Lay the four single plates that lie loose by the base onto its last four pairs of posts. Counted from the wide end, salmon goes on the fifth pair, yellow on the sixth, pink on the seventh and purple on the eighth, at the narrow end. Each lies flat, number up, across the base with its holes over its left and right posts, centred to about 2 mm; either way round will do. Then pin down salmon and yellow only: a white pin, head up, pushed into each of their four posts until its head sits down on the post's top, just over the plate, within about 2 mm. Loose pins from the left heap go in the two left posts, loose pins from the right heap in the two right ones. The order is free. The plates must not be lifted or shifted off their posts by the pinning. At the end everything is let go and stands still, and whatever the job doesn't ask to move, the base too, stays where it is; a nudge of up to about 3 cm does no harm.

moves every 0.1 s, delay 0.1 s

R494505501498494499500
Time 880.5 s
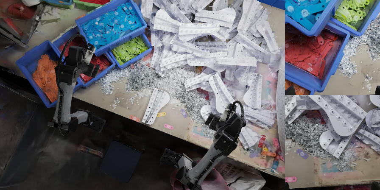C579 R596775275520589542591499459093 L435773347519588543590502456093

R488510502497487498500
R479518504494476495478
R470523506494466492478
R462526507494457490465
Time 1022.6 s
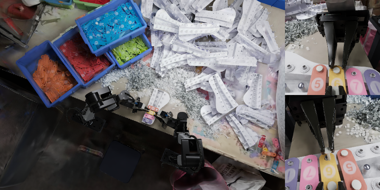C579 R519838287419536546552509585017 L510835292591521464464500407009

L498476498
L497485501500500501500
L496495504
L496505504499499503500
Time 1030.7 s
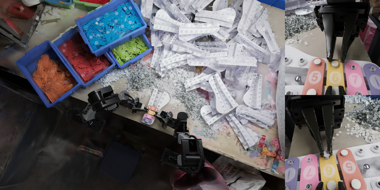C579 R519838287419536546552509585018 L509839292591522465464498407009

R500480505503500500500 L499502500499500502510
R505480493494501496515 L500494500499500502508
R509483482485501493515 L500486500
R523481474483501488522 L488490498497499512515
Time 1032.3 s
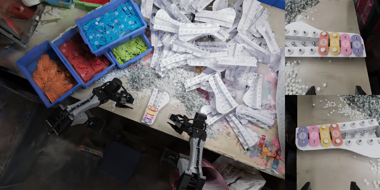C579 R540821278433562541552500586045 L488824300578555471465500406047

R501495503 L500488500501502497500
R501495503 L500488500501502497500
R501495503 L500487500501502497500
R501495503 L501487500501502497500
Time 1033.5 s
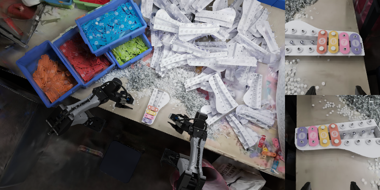C579 R541820279433563541552499586045 L488824300578556470465499407047

L501489500501501497500
L500492500
L500495499
L500498500
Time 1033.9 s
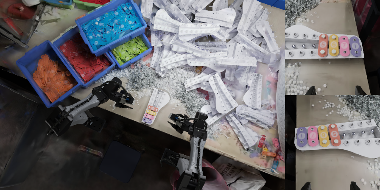C579 R541820279433563541552499586045 L488822300578554470464501407047

L500498500
L500498500
L500498500
L500498500
L500498500
L500498500
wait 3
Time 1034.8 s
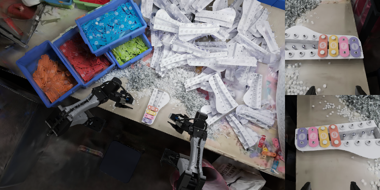C579 R541820279433562541552500586045 L488821300579554470464501407047

hold
hold
hold
hold
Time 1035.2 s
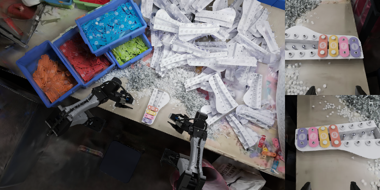C579 R541820279433562541552500586045 L488821300579554470464501407047

hold
hold
hold
hold
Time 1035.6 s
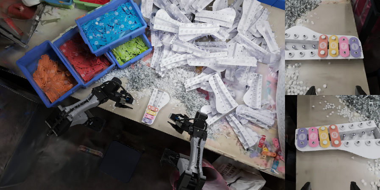C579 R541820279433562541552500586045 L488821300579554470464501407047

done
